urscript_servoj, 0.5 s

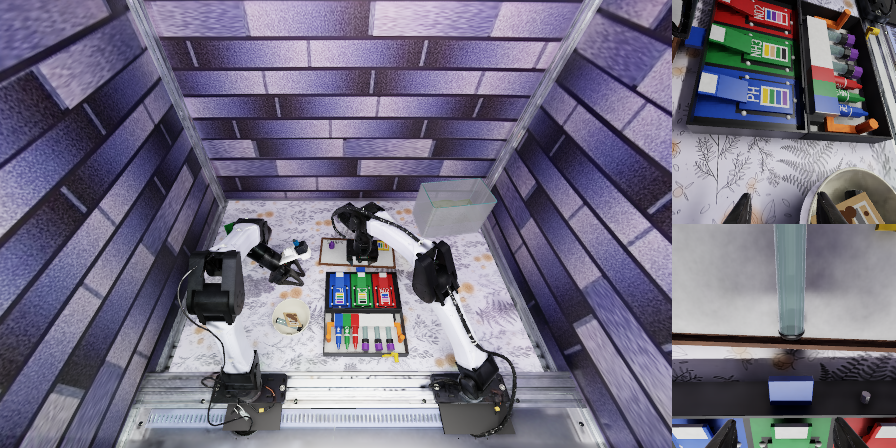R joints 37 139 129 -81 -1 39, 370 -20 70, -2 0 -100, -2 -100 0, 55. L joints 0 106 76 -78 49 92, 277 177 125, -20 -74 -64, -96 2 28, 39. Camera -143 68 886, 65 0 -76, 0 -100 0
servoj([0.6525, 2.4241, 2.2572, -1.4167, -0.0202, 0.6723]) # right
rq_move(106) # right
servoj([-0.0075, 1.8502, 1.3188, -1.3586, 0.8612, 1.5987]) # left
rq_move(149) # left

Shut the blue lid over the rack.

servoj([0.6255, 2.5662, 2.4722, -1.5663, -0.0717, 0.6353]) # right
rq_move(107) # right
servoj([-0.0106, 1.8478, 1.3125, -1.3671, 0.8593, 1.5987]) # left
rq_move(146) # left
